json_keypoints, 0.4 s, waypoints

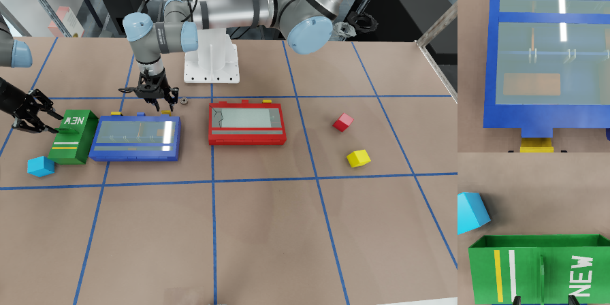R 413 -530 125, 0 24 -97, -100 2 0, 52. L 303 -193 61, 12 -1 -99, -4 -100 0, 52. Camera 803 7 704, -41 7 -91, 5 100 5
{"right": {"points": [412.9, -559.6, 241.2, 449.5, -531.2, 124.8, 377.1, -529.8, 124.9]}, "left": {"points": [288.0, -191.9, 179.8, 301.4, -228.9, 60.9, 304.2, -157.1, 60.6]}}

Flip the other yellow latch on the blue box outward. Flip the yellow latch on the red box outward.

{"right": {"points": [413.2, -559.6, 241.3, 449.4, -531.3, 124.7, 377.4, -529.8, 124.9]}, "left": {"points": [284.4, -190.0, 192.6, 297.7, -226.1, 73.4, 300.5, -154.6, 73.5]}}
